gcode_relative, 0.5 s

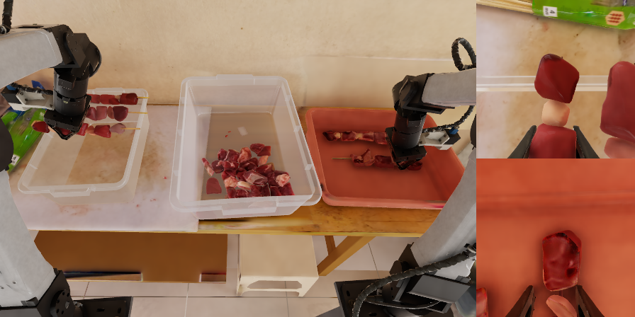R 333 -474 18, -4 -34 -94, -99 13 0, 41. L 396 388 120, 3 49 -87, 100 -2 3, 35. Camera -59 11 570, 61 -5 -79, -7 -100 2

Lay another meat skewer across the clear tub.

T1 G91 G1 X-0.5 Y0.1 Z4.5 A-0.1 B0.1 C-0.1 S0.0
T2 G91 G1 X-0.2 Y1.2 Z1.5 A0.1 B-0.4 C0.1 S47.5
